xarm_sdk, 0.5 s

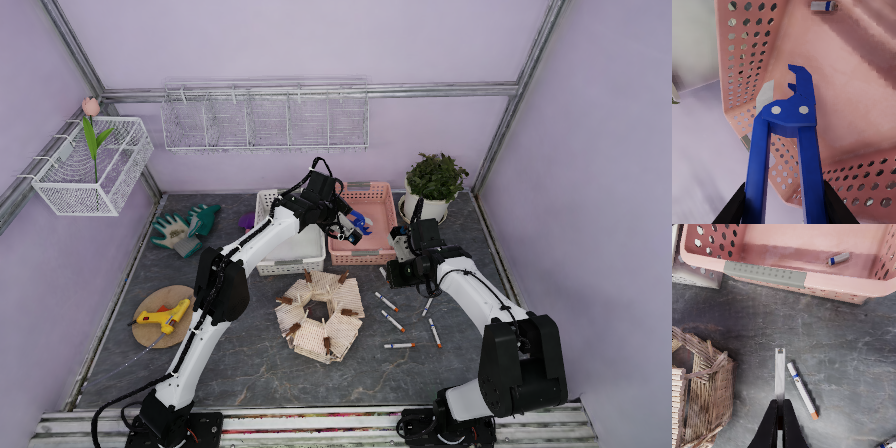R 323 -199 106, 36 39 -85, 26 -92 -30, 6. L 529 -89 124, 52 -51 -68, -34 61 -72, 48. Camera -136 -53 874, 64 -1 -77, -2 -100 0
right.set_servo_cartesian([323.1, -198.7, 105.6, -160.3, -25.4, 7.4])
right.set_gripper_position(54)
left.set_servo_cartesian([528.8, -89.3, 124.2, -133.6, 8.4, -142.4])
left.set_gripper_position(435)

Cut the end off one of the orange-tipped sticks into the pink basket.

right.set_servo_cartesian([324.0, -218.9, 49.6, -175.5, -34.8, 23.3])
right.set_gripper_position(0)
left.set_servo_cartesian([542.0, -80.9, 127.8, -132.7, 11.4, -141.2])
left.set_gripper_position(424)
